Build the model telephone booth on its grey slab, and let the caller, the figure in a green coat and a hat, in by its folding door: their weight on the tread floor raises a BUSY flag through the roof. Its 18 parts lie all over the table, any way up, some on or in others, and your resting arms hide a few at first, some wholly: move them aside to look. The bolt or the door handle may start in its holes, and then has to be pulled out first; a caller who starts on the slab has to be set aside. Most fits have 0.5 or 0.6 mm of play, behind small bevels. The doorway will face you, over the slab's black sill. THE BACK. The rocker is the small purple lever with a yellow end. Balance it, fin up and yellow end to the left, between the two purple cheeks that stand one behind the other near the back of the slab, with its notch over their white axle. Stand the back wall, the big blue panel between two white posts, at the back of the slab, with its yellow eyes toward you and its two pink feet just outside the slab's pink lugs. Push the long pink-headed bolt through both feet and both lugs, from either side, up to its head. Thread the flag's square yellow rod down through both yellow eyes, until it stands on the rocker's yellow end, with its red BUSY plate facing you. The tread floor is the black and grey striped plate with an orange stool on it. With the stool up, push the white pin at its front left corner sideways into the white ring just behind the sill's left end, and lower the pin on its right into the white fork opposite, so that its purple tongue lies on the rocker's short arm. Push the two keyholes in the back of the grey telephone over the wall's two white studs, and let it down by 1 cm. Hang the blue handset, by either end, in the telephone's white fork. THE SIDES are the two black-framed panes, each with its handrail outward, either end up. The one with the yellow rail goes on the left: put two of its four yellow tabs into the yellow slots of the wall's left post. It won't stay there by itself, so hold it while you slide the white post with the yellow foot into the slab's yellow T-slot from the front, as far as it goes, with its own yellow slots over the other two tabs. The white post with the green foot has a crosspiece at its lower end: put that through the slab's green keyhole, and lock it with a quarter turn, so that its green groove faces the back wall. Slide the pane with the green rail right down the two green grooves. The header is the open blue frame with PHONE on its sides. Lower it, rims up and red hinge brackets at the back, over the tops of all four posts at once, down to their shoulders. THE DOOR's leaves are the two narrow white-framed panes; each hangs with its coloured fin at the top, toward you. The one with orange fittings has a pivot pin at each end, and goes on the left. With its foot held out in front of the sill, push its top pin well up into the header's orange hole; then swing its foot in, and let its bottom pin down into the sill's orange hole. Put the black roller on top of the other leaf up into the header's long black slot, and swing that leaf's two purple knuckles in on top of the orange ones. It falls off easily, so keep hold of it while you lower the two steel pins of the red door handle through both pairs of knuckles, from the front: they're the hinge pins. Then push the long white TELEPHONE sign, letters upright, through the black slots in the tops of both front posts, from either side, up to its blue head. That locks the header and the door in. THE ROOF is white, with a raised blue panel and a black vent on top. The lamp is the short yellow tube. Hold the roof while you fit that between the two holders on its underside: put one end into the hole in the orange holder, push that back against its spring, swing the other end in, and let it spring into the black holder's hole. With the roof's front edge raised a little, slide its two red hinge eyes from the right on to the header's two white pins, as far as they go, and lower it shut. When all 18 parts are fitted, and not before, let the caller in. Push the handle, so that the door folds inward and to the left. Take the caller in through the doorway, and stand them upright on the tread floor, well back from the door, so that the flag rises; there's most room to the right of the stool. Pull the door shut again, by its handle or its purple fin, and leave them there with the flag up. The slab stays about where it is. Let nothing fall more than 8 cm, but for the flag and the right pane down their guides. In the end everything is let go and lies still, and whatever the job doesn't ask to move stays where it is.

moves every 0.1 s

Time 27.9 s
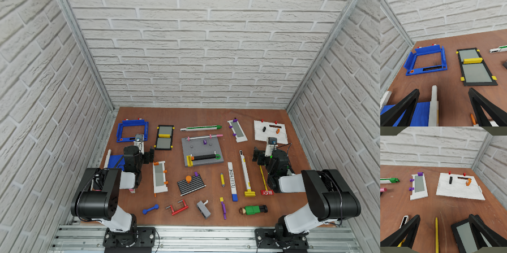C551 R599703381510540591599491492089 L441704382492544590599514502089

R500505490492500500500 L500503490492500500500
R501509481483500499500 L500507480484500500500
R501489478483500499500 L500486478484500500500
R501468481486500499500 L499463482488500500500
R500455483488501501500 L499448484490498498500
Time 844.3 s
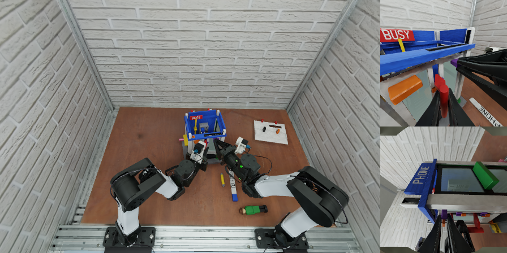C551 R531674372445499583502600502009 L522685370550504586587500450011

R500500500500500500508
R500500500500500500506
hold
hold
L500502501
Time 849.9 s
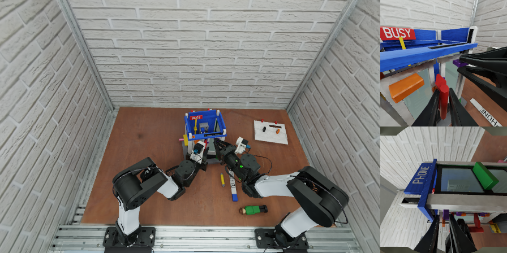C551 R531674372445499583503600502016 L522685371549503587587499451016

hold
hold
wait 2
L500503500
L500505500499500501500
L500507500
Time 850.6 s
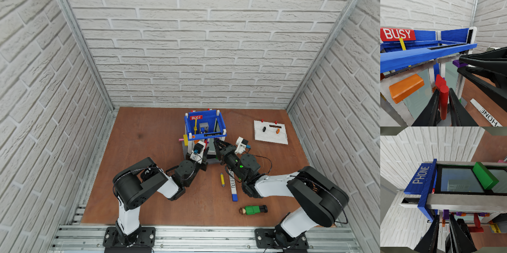C551 R531674372445499583503600502016 L522685371549503587587499451016

L500508500498500501500
L500509500
L500508500498500501500
L500509500
L500509500498500501500
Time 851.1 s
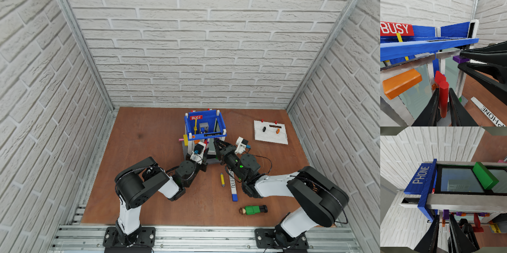C551 R531674372445499583503600502016 L522688371549504587587500451016

L500509500
L500509499497500500500
L500507499
L500506499
L499507500
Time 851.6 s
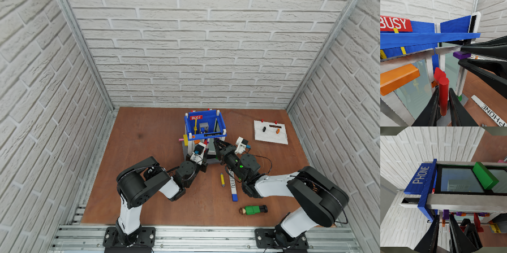C551 R531674372445499583503600502016 L522689371549506587587500451016

L499507500
L499507500
L500506499
L500505499
L500505499
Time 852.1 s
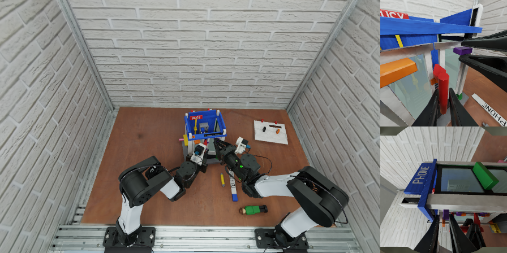C551 R531674372445499583503600502016 L522691371549507587587501451016

L499505500
L499506500
L499506500
L499506499
L499505500
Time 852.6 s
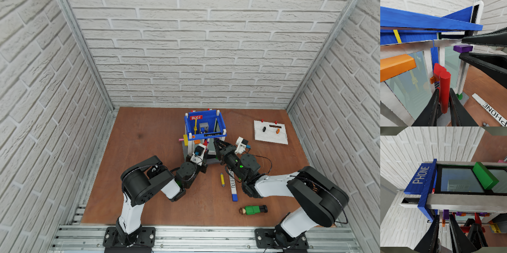C551 R531674372445499583503600502016 L522692371549506587587500451016

L499506499
L499507499
L499508499
L498508500
L498507500
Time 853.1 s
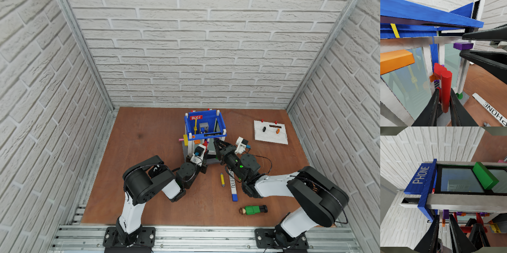C551 R531674372445499583503600502016 L522693371549506587587500451016

L499506499
L499507499
L499507499
L499507499
L499507498
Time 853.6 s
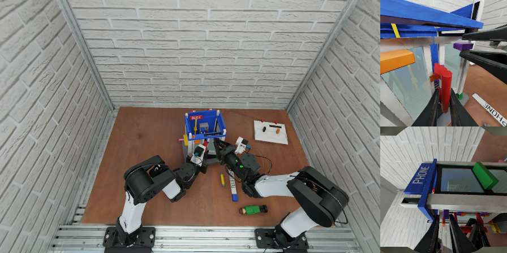C551 R531674372445499583503600502016 L522693371549505587587500451016

L499508499
L498507499
L498507499
L499507499
L499507499
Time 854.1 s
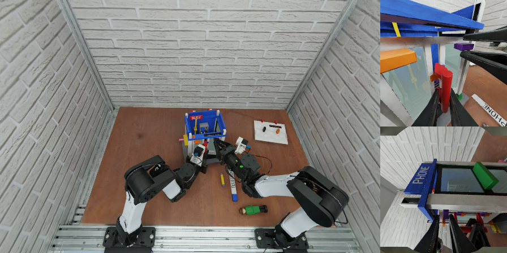C551 R531674372445499583503600502016 L522693371549505587587498451016

L499507499
L499507499
L499507499
L499506499
L499506499
L499506500
L499506500
L499506500
L500506499
L500506499
L500506499
L500500500500500500500
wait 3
L500499500500500500508
L500497500500500500508
L500496500500500500505
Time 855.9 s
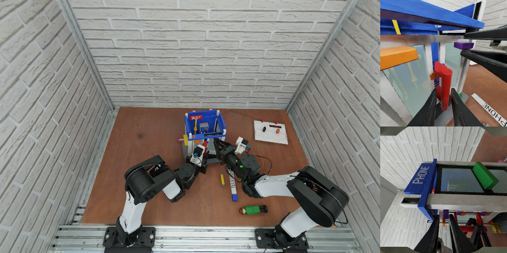C551 R531674372445499583503600502016 L522693371549505587587498451024

L500493500
L501491500
L501489500
L500489501
L500489501
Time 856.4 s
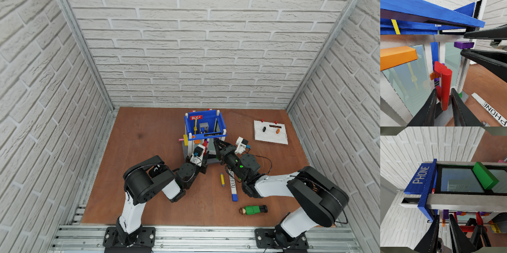C551 R531674372445499583503600502016 L522693371549506587587498451024

L500490501
L501489500
L501489501
L501489500
L500490501
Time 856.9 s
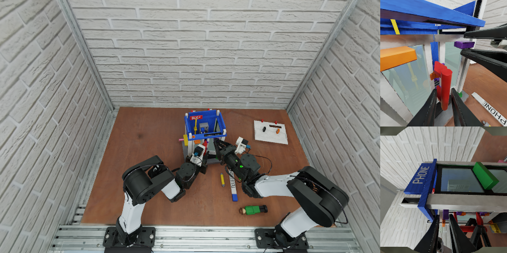C551 R531674372445499583503600502016 L522693371549507587587499451024

L501491501
L501491501502500498500
L501491501502500498500
L501491501502500497500
L501491501502500497500
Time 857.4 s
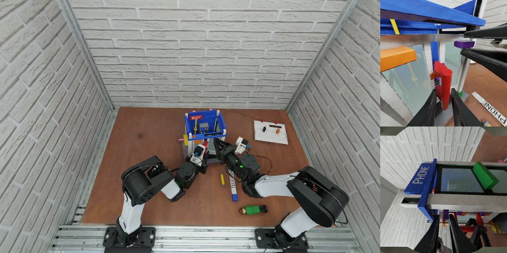C551 R531674372445499583503600502016 L522693371549508587587499451024

L501491501502500497500
L501491501502500497500
L501491501502500497500
L501491500502500498500
L501492501502500498500
L501492501502500498500
L501493501502500498500
L501493501502500498500
L501493501
L501493501
L501494500
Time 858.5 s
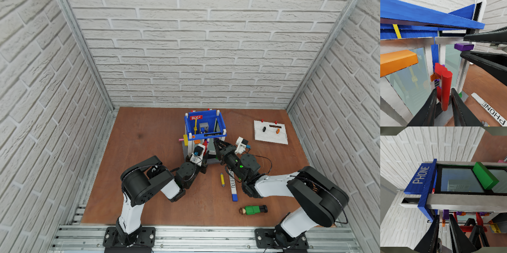C551 R531674372445499583503600502016 L522692371549507587587498451024

L501496500
L501497501
hold
hold
L500502499
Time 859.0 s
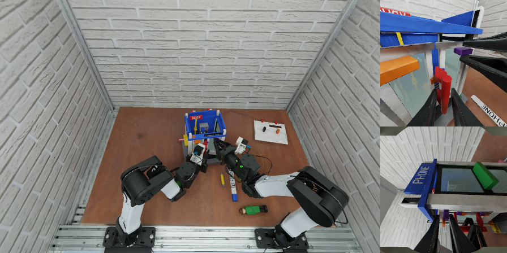C551 R531674372445499583503600502016 L522691371549505587587498451024

L500503499
R500500500500500500506 L499503499499500501508
R500500500500500500506 L499503499499500501508
L499504499499500501505
L499504499
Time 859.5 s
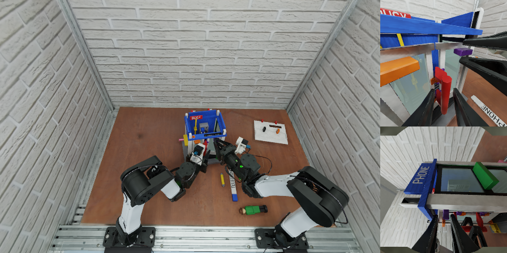C551 R531674372445499583503600502022 L522691371549505587587498451032

L499504499
L499504499
L499504499
L499504499
R501500498 L498503496
R502500497 L496503493
R503500495 L493503489
R504500494 L493501485
R506500491 L490498482
R506500490 L489496480
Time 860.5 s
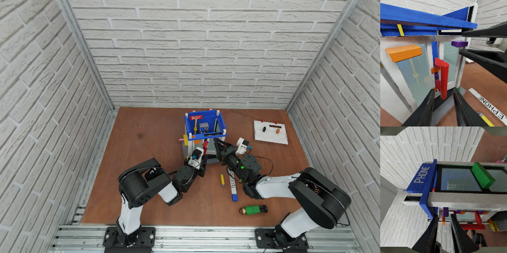C551 R532674371445500583503600502022 L520693366550508586586499450032

R507500489 L487495479
R507500488 L487494481
R505500490 L490494487
R505500490 L494495494501498498500
R506500489 L497495499
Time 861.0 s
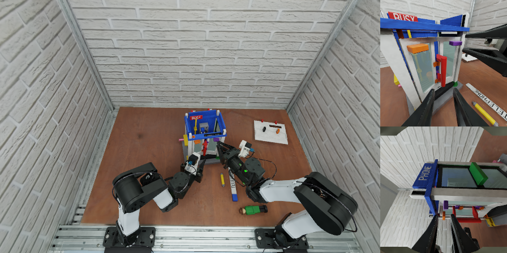C551 R534674367444499583502600502022 L517692360550507586586499450032

R507500488 L498498500
R507501488 L498498500
R506502491 L498498499
R507504491 L499498499
R507504492
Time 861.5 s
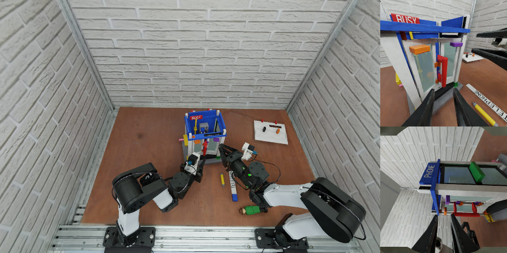C551 R537673364444498583501600504022 L516691360549506587587498451032

R507504491
R505505494
R503507496
R502508498498501498500
R501508498498501498500
R501508498498501498500
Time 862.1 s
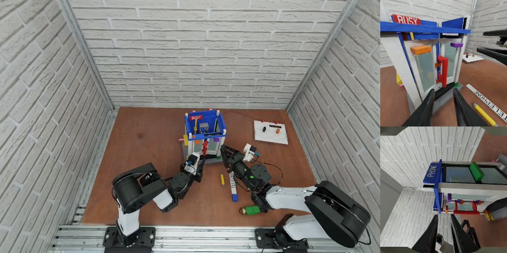C551 R538672362444497583501600504022 L516691360549506587587498451032

R502508498498501498500
R502507499
R501505500
hold
hold
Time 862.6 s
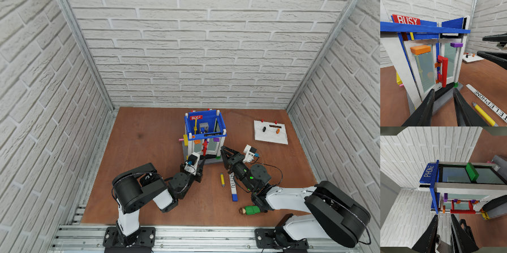C551 R538674362445499583503600503022 L516691360549506587587498451032

hold
R502508501497502492500
R505516502494504485500
R507513502493505478500
R508507503494506475500
